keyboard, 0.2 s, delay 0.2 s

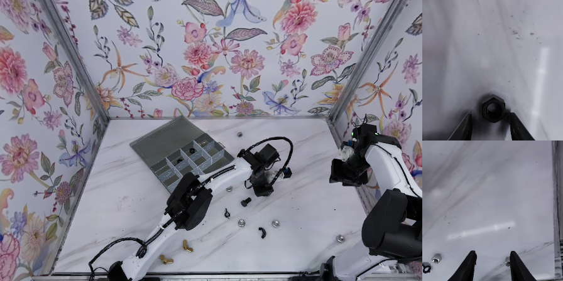R 434 732 429, 0 99 13, 97 3 -25, 41. L 208 854 466, 40 91 7, 16 0 -99, 44. Camera 870, -1 76 64, 100 1 0

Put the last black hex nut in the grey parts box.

R> x1 L> f1
